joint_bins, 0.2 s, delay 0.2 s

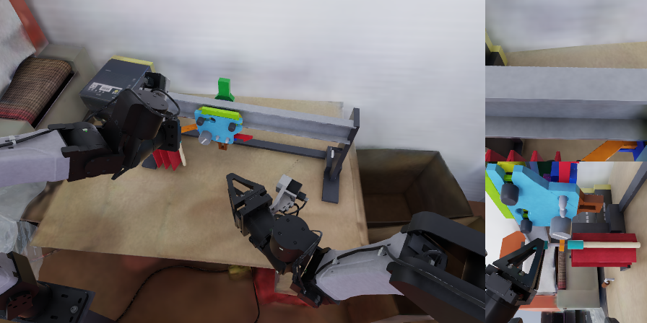R joints 66 115 46 70 23 88, 261 34 142, 74 68 -1, 1 -2 -100, 50. L joints -41 85 58 -9 -33 -24, 376 196 187, 87 -3 -50, -3 -100 1, 13. Camera -49 -39 673, 57 10 -81, 17 -99 0

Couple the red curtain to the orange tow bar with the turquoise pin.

128 128 128 128 128 128 140 128 129 125 131 128 128 0
